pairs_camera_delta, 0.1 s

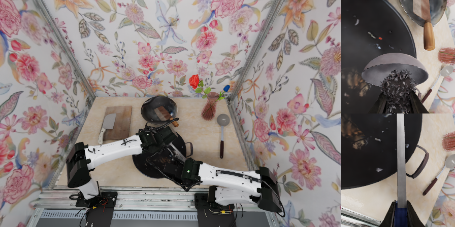R 95 263 743, 15 3 99, 63 -77 -7, 18. L -32 151 798, 18 7 98, 62 -78 -6, 31. Camera 875, 1 -64 -77

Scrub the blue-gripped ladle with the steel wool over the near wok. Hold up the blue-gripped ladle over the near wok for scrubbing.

R: position x=-1 y=-2 z=+4 rotation rx=+0.7 ry=+0.6 rz=-0.6 grip=-18 | L: position x=-3 y=+0 z=-10 rotation rx=-1.6 ry=+2.0 rz=+1.3 grip=-31
